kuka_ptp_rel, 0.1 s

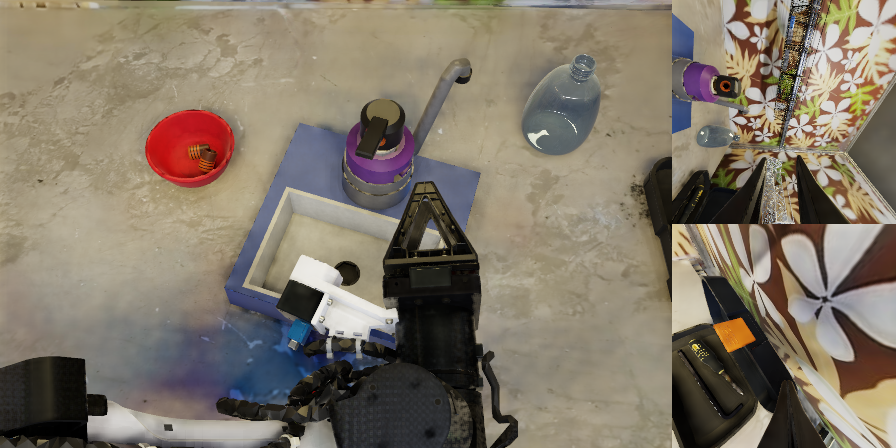R joints -47 66 51 -27 2 -15, 241 -556 190, 48 -56 -67, -58 -78 23, 0. L joints -77 111 62 73 -77 -78, 259 -72 257, 100 0 9, -9 17 98, 30. Camera 4 0 696, 48 0 -88, 0 -100 0

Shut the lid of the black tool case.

R: PTP_REL {A1 0.15, A2 -0.05, A3 -0.56, A4 0.56, A5 0.08, A6 0.09}
L: GRIP(30.4)
